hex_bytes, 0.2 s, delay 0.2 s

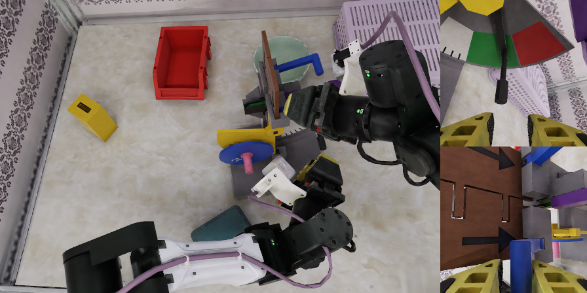R 45 567 309, -72 53 44, 62 78 7, 20. L 90 700 272, 25 23 94, 48 -87 8, 26. Camera 853, -12 91 41, 99 13 0

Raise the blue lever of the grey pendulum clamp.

7F77FB804800800800CB47FC7FA803800800800B86
